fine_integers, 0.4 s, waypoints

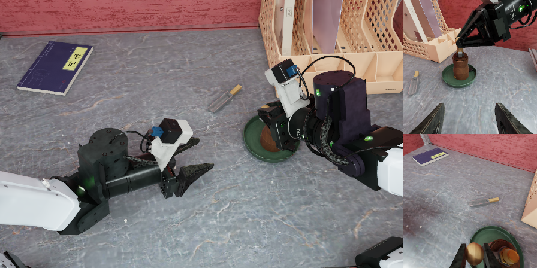R 307 -146 160, 71 47 -52, 55 -84 -1, 18. L 228 -11 139, 38 -90 -20, -92 -39 2, 60. Camera -117 4 714, 56 -3 -83, -5 -100 0
30683,-14584,15951,-24060,-7052,-13526,1850,22818,-1075,13852,16715,-10955,13548,5996

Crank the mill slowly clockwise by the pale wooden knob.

31306,-14309,16145,-24057,-7052,-13524,0,22815,-1075,13842,16736,-10944,13551,6014
